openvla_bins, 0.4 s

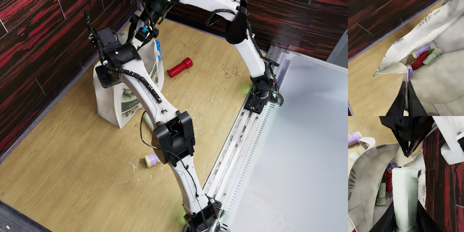R -142 -243 971, -56 72 41, -83 -48 -30, 36. L -206 -126 939, -31 8 95, 87 -37 32, 3. Camera 969, 0 -54 -84

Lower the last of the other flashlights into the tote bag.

111 151 162 133 139 116 0 128 128 128 128 128 128 0
